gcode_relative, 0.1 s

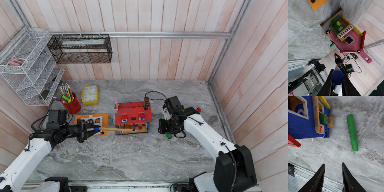R 261 -165 128, 20 31 -93, 10 -95 -30, 38. L 247 159 181, 35 -80 -48, 77 -4 63, 19. Camera -124 -62 877, 64 -1 -77, -1 -100 0

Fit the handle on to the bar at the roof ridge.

T1 G91 G1 X11.1 Y-4.3 Z-3.0 A-2.6 B1.2 C1.8 S38.0
T2 G91 G1 X0.0 Y0.0 Z0.0 A0.0 B0.0 C0.0 S7.0
